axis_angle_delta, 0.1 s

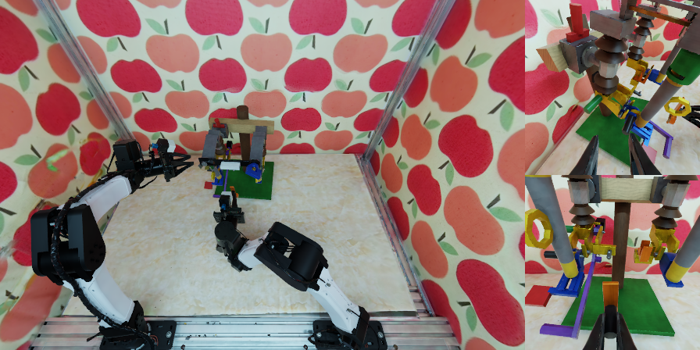R 391 54 143, 100 -4 6, -5 -100 3, 12. L 478 208 242, 46 -87 -18, -89 -43 -18, 30. Camera -59 -56 798, 65 0 -76, 0 -100 0

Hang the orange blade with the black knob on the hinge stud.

right position: 1.4 0.7 3.6; rotation: 0.47 -0.88 0.02 8.5; gripper: 0.0
left position: 0.0 0.0 0.0; rotation: 0.87 -0.46 -0.19 0.1; gripper: 2.9
